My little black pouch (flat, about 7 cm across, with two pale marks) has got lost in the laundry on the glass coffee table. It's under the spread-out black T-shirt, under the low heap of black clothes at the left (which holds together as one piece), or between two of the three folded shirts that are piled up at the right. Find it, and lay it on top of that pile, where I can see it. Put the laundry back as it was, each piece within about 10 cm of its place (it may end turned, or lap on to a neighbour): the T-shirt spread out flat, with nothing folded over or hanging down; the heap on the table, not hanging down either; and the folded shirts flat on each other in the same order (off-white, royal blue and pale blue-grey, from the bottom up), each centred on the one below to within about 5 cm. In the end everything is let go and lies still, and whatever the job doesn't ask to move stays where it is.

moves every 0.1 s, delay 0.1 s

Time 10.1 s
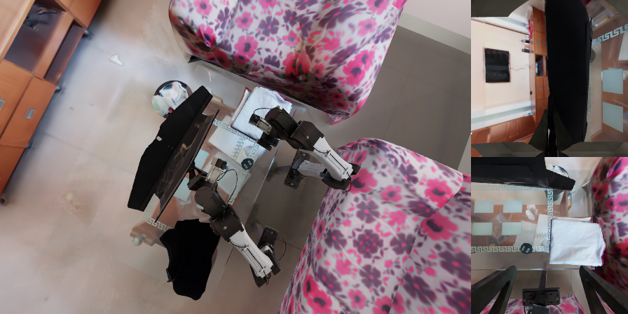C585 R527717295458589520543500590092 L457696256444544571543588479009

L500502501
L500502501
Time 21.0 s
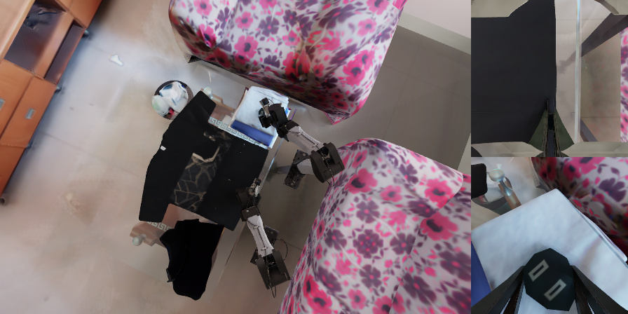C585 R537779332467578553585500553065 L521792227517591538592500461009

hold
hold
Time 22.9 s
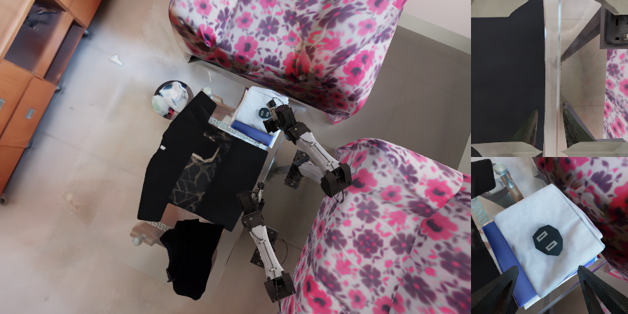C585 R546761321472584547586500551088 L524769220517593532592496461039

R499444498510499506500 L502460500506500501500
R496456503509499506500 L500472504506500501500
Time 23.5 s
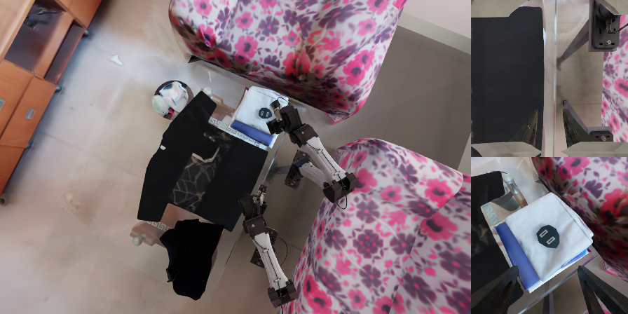C585 R547754318472583548586500551088 L524763219517593533592497461039

R494470507508499505500 L500485505505501500500
R495474506507499505500 L501487505505501500500
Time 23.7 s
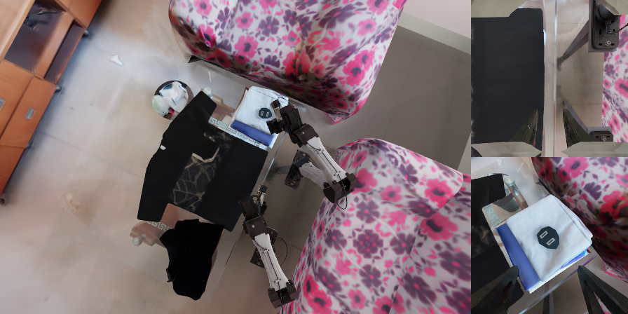C585 R546751320470581551586500551088 L524761219516592535592498461039

R497485503504499503500 L502492504503501500500
R498494501 L502496502
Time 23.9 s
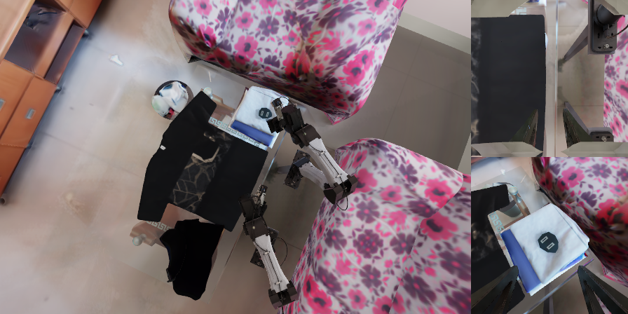C585 R546747320468578554586500551088 L524760220516592536592500460039

R499498501 L501498501
R499499501
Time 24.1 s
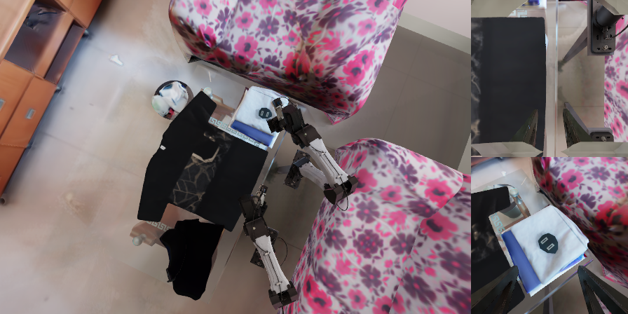C585 R546747320468578554586499552088 L524759220516591537592500460039

hold
hold
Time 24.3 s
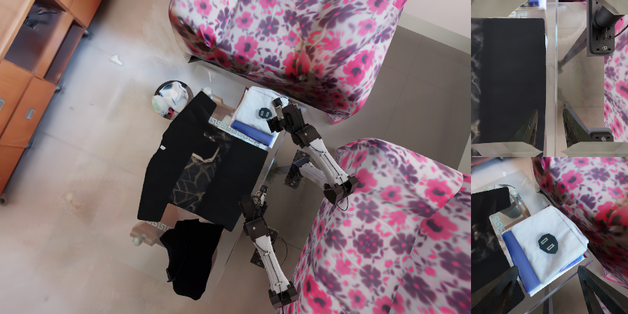C585 R546747320468578554585499552088 L524759220517591537592499460039

hold
R495506498500496500495
R491511497500492500495
R485523493500484500494
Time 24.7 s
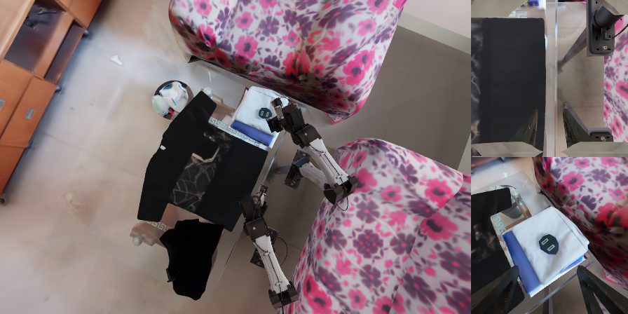C585 R545746321465576555584500554083 L524759220517591537592499460039

R480538487498477499494
R477552481496471498494
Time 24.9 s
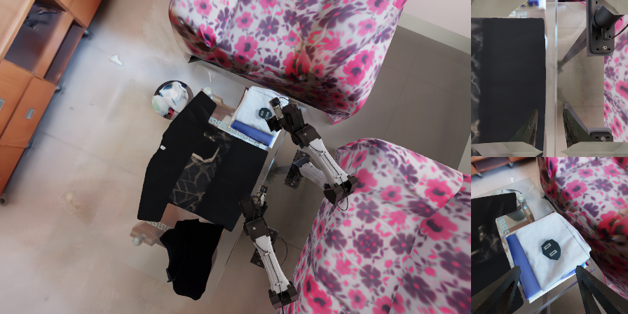C585 R542747321461574554580499559080 L524759220517591537592499460039

R473556478496467497494
R473556477497465498494
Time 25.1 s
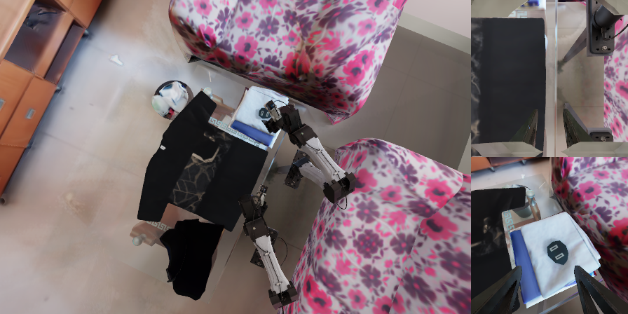C585 R538753320453574549571499570076 L524759220517591537592499460039

R474554477497464498494
R476554480496472498494
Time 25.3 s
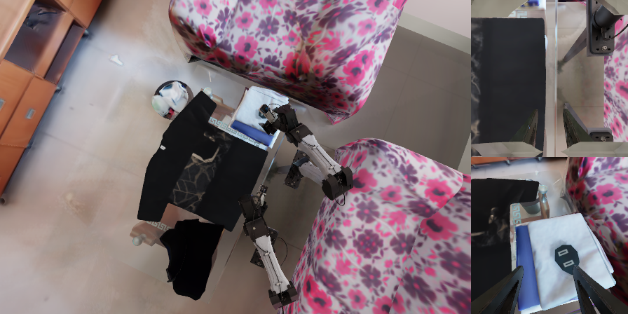C585 R532761319444574538555498584070 L524759220517591537592499460039

R477554484496481498494
R484549485496490498494
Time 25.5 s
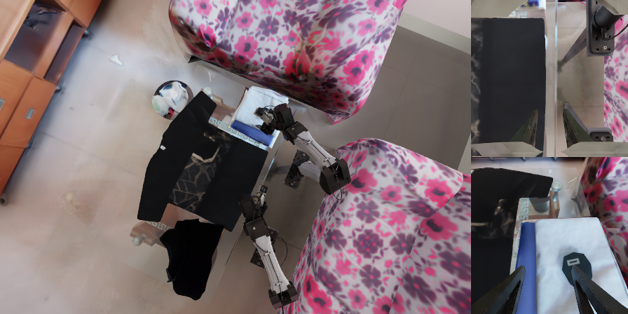C585 R528768319440573533545497589066 L524759220517591537592499460039

R492544484495494497494
R499539486494497497494
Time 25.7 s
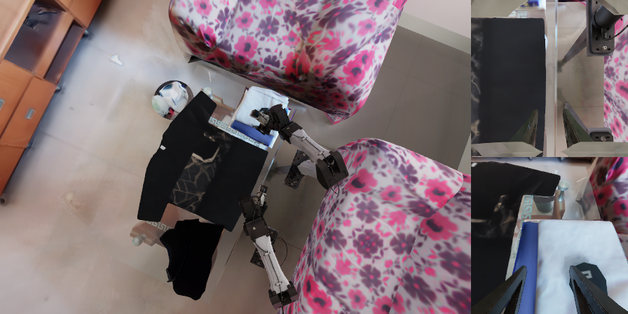C585 R525772319439573531543497590063 L524759220517591537592499460039

R502536487494498497494
R504529485494498497494
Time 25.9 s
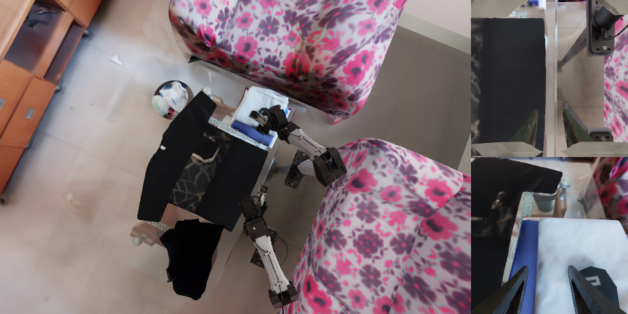C585 R524775319439573530542497591058 L524759220517591537592499460039

R505523485495499497494
R504517486496499498494
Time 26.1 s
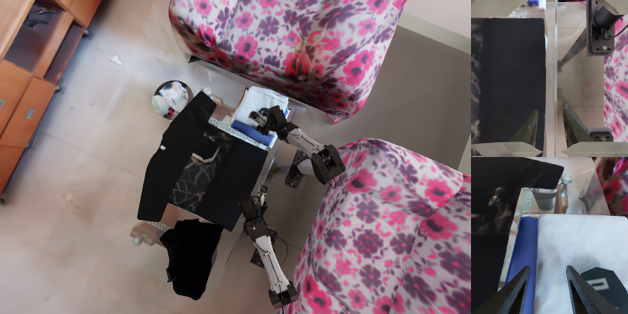C585 R525778319439574530542498591053 L524759220517591537592499460039

R504516486496499498494
R504516486495499498495
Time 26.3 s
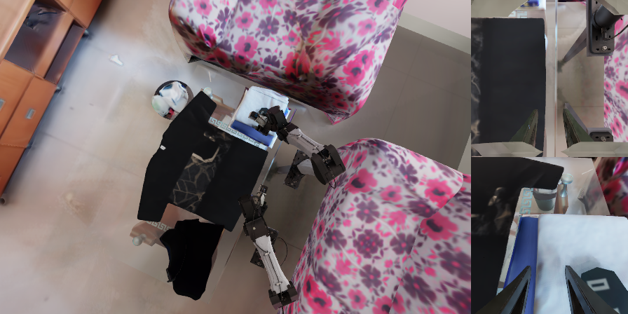C585 R524778319439573530542498591049 L524759220517591537592499460039

R504516486495499498500
R503512490496499498500
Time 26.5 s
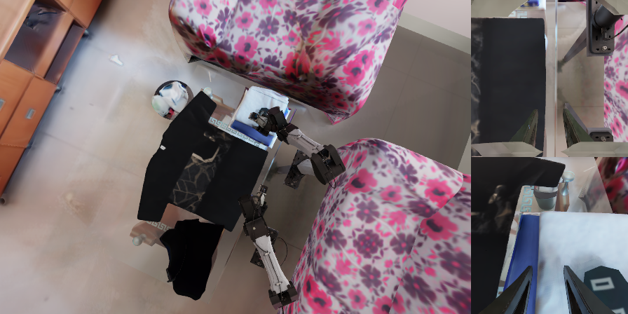C585 R525779318439574529541498591046 L524759220517591537592499460039

R502510492497499499500
R502509492497499498500
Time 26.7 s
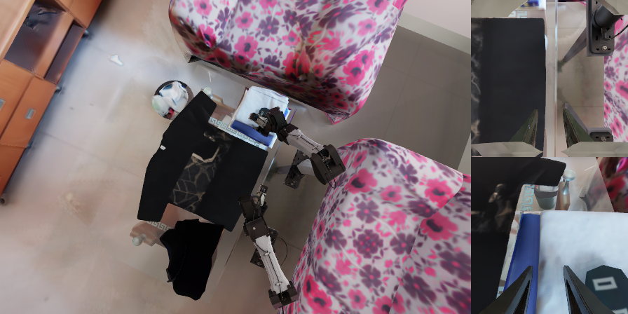C585 R525780317439574529541498591046 L524759220517591537592499460039

R502509492496499498500
R503509493496500498500
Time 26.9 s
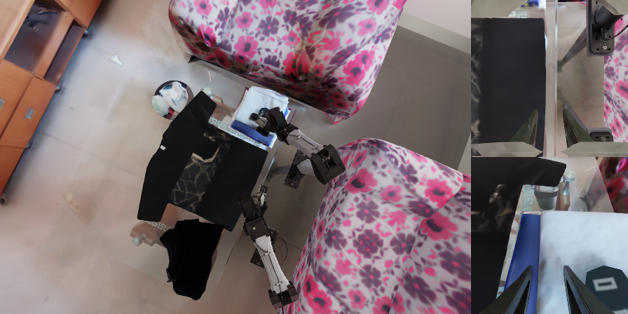C585 R525780317439574529541498591046 L524759220517591537592499460039

R503508493497500498500
R503508493497500498500
R503508494497500498460
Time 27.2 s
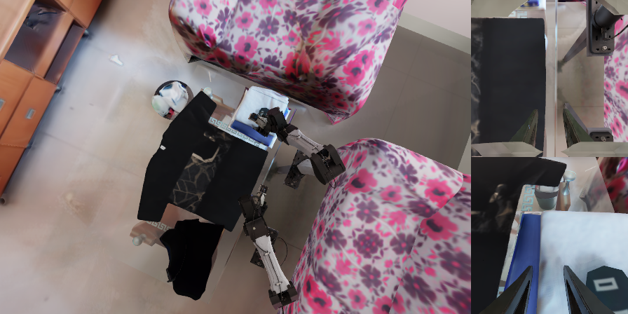C585 R525780317439574529541498591046 L524759220517591537592499460039

R503508494497500498460
R503507495497500498477
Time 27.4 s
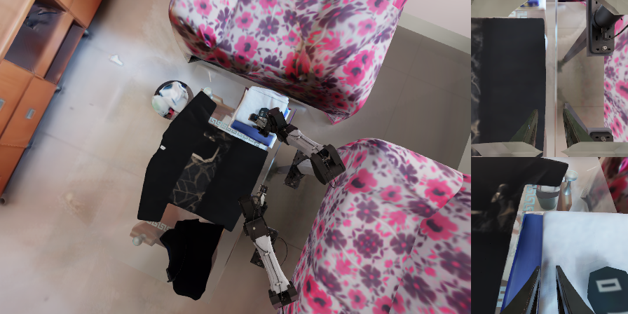C585 R524780316438574527539500592016 L524759220517591537592499460039

R506506502499503497491
R506506502499502497491
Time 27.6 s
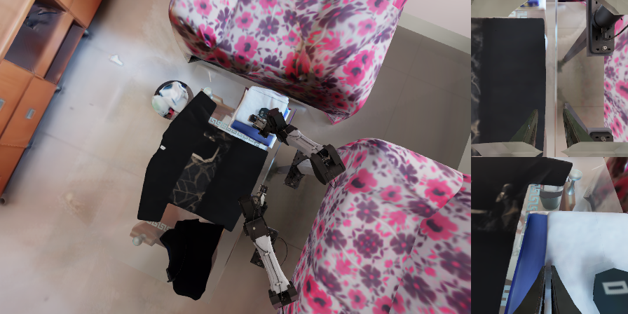C585 R524780315437574525538501592009 L524759220517591537592499460039

R505505502499502498491
R504497503
R503490503
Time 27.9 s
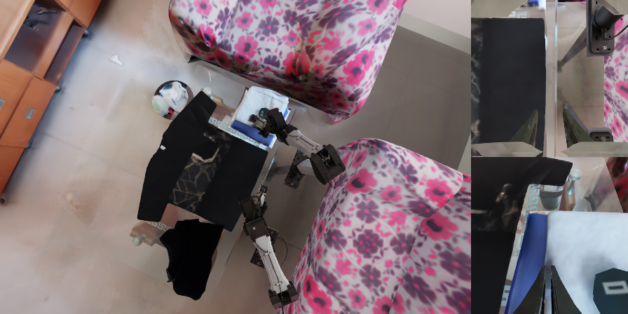C585 R524780315438574525539501592009 L524759220517591537592499460039

R500483500500503498491
R497479497501503499491
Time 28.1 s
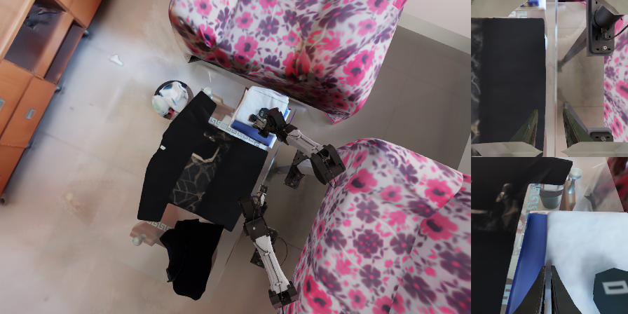C585 R524780315439575524539502592009 L524759220517591537592499460039

R493480491503504500491
R490482488503505502491
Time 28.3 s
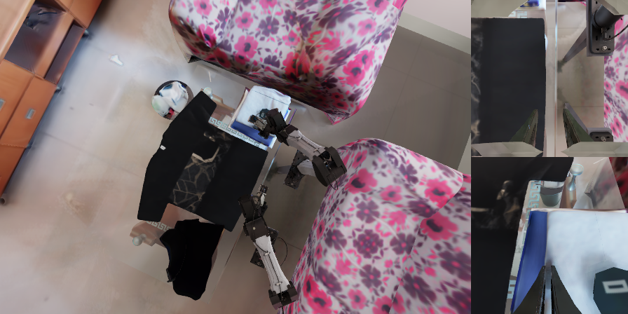C585 R524779313441577524540501592009 L524759220517591537592499460039

R489485483503505503491
R490490477501505503491
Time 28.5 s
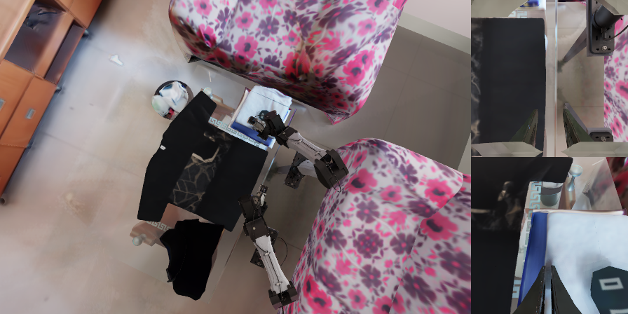C585 R523777310443577528543499590009 L524759220517591537592499460039

R489492477500505503491
R488492477500504504491
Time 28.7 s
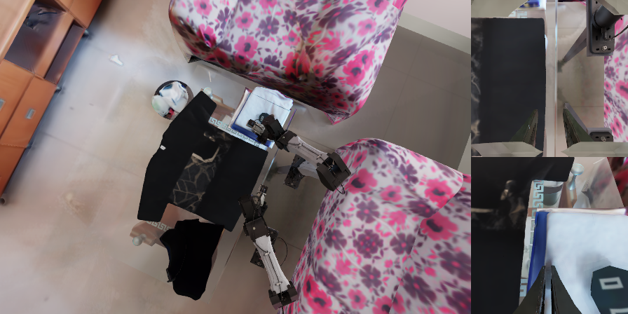C585 R523778307444578529544498590009 L524759220517591537592499460039

R488495481500503504491
R489499485500502505491
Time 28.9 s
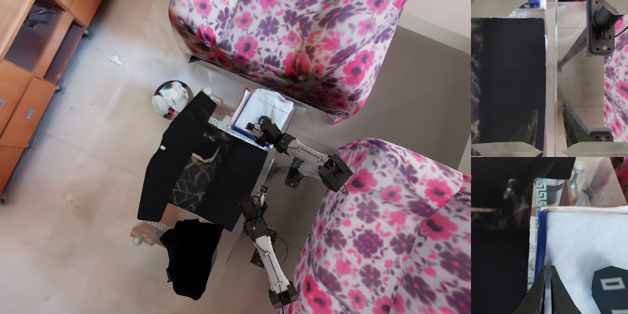C585 R521779302446578531546498589009 L524759220517591537592499460039

R491496491500501505491
R493494493499499504491
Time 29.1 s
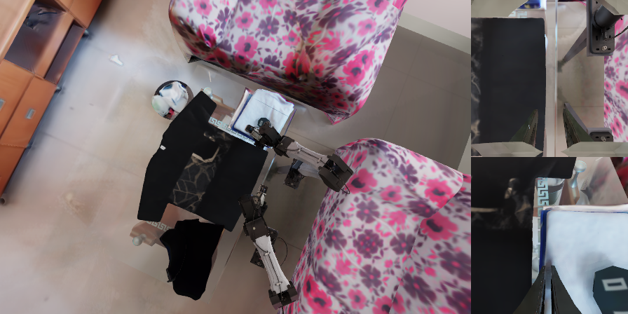C585 R521779302445577532548497588009 L524759220517591537592499460039

R493493494499498504491
R493493495499498504491
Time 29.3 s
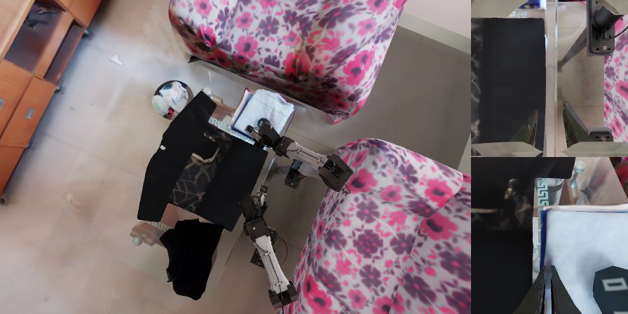C585 R521779302445577533548497587009 L524759220517591537592499460039

R494493495499498504491
R494493495499498504491
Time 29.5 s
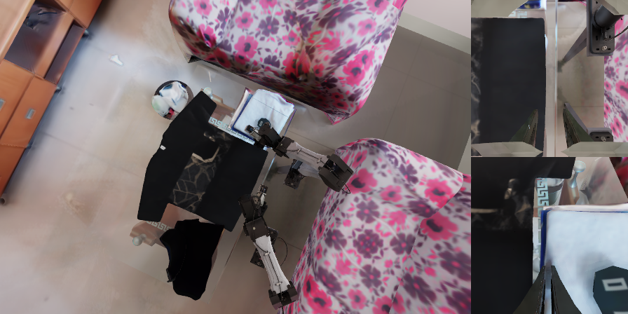C585 R521779301445577533549498587009 L524759220517591537592499460039

R494493495499498503491
R494494496500497503491
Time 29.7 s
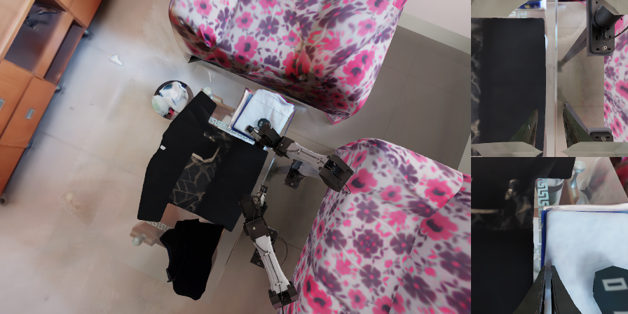C585 R521779301445577532549498587009 L524759220517591537592499460039

R495494498500497503491
R496495498500498502491
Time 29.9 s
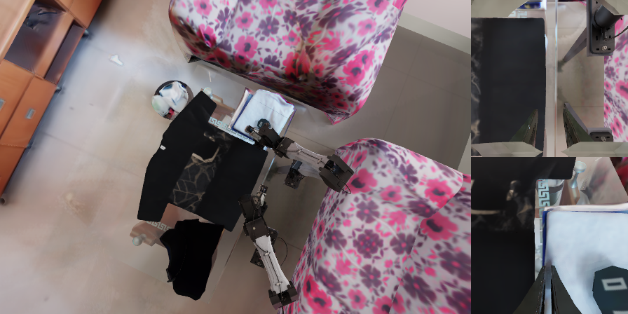C585 R520779301444577532549499587009 L524759220517591537592499460039

R496496499
R497497500
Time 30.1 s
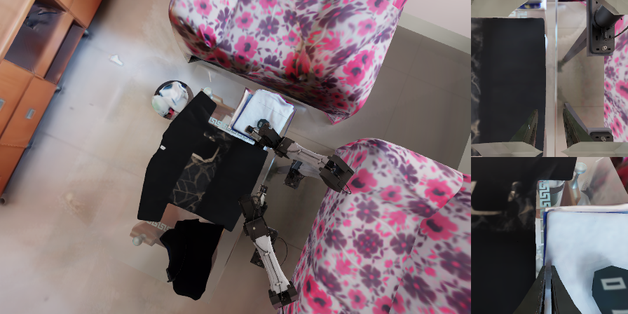C585 R520779300444576532549500587009 L524759220517591537592499460039

R497497500
R497497500
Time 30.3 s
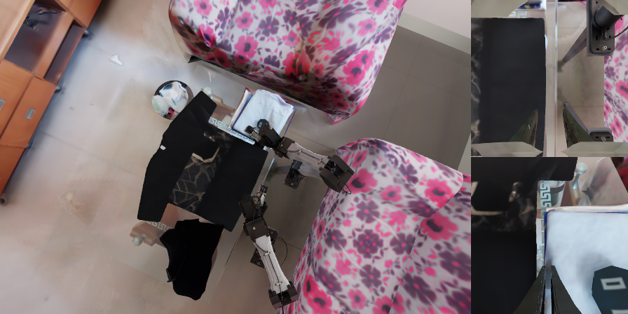C585 R520779300443576531548500588009 L524759220517591537592499460039

R498497501
R498497501
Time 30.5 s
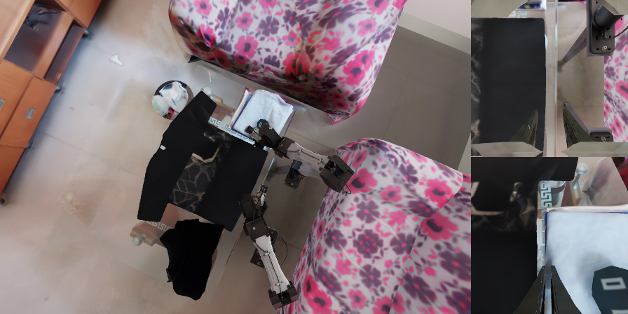C585 R520779300443576531547500588009 L524759220517591537592499460039

R498497502
R498497502
R498497502
R498497502
R498497502
R499497502
R499497502
R499497502
R499498502
R499498502501500501531
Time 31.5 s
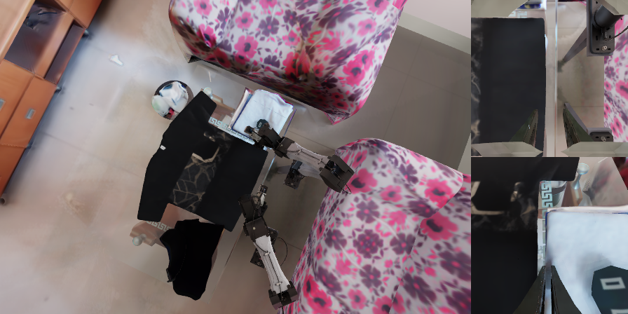C585 R519779300443576530547500588009 L524759220517591537592499460039

R499498502501500501531
R500499503501501500521
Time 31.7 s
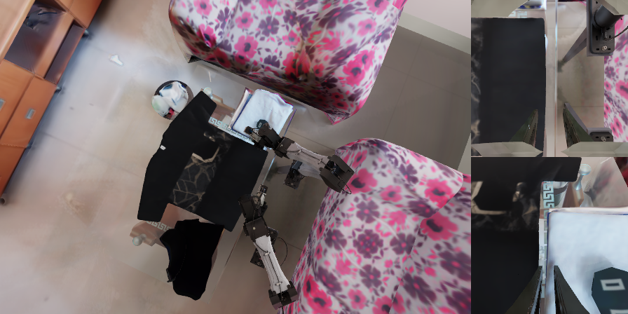C585 R518778299441576528544501590039 L524759220517591537592499460039

R503500506501504500500
R503500506501504500500
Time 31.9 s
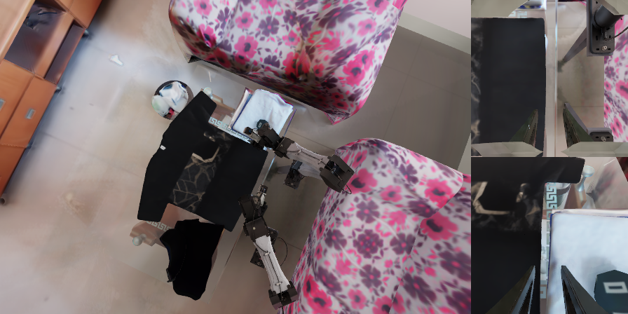C585 R518778299441576528544501590039 L524759220517591537592499460039

R504501506501504499500
R504492505500504499500
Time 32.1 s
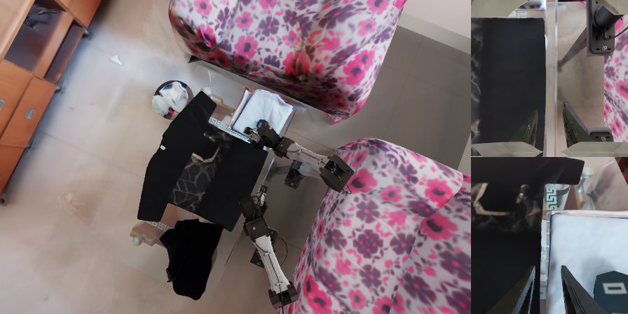C585 R518778299441575528544501590039 L524759220517591537592499460039

R504483504500503499500
R504465503501503500500
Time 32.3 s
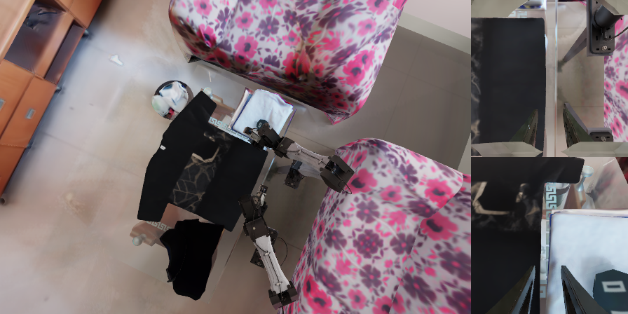C585 R519776298442577528544501590039 L524759220517591537592499460039

R505452503501503501500
R515443499502503502500
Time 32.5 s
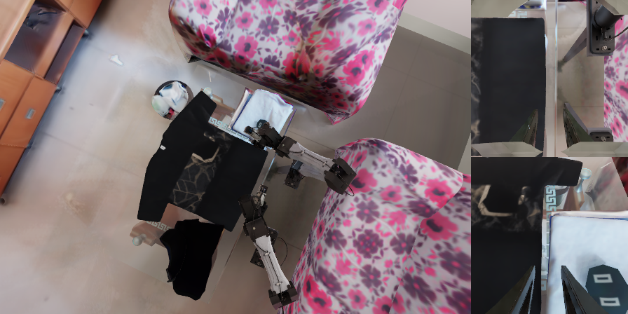C585 R520769298443577528544501590039 L524759220517591537592499460039

R524440495502502502500
R528445493502502502500
